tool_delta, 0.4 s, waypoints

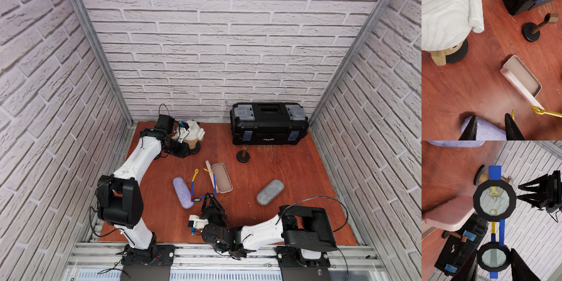R 10 757 305, -22 13 97, -50 -87 1, 37. L -102 716 503, 44 84 33, 85 -27 -45, 31. Camera 900, 1 78 62, 100 -2 0

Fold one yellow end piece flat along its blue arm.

R500500500500500500486 L433535498480465493499
